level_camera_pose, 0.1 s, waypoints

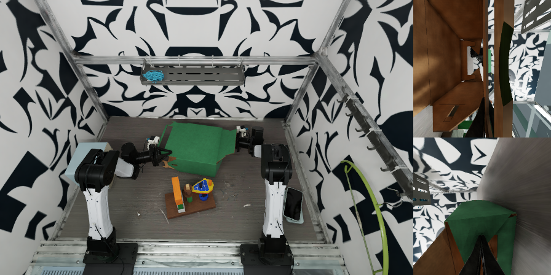R 107 842 653, -91 19 37, 17 98 -9, 0. L -172 789 527, 98 0 22, 0 -100 1, 2. Camera 914, 1 78 62, 100 -1 0
R527710413409519537517598491000 L457697382598500522500400501002

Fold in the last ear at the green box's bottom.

R531710413409518536516598492000 L458697381598501521500400502000
